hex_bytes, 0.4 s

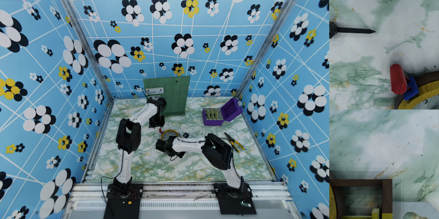R 99 868 379, 38 80 46, 76 0 -65, 15. L -64 808 510, 0 100 2, 99 0 11, 39. Camera 893, -1 77 64, 100 2 0

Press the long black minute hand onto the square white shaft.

800800800800800800FFF8B06B88308067FFBAD935
